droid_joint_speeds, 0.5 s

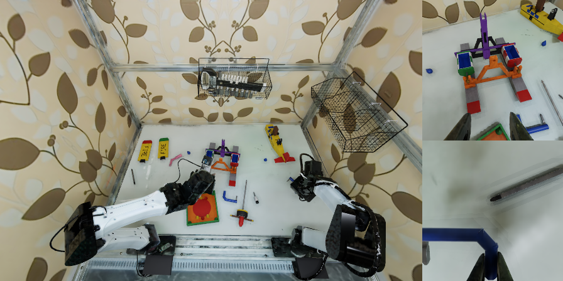R joints -14 72 34 -32 3 37, 238 -374 45, 30 -12 -95, -76 -64 -16, 11. L joints -58 66 42 -16 -29 -22, 248 61 193, 77 -33 -55, -39 -92 1, 39. Camera -124 31 871, 64 3 -77, 2 -100 -2

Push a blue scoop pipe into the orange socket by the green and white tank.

[0.13, 0.07, 0.05, 0.21, -0.17, -0.36, 1.00, -0.04, 0.07, -0.61, 0.85, -0.04, 0.05, 0.66]
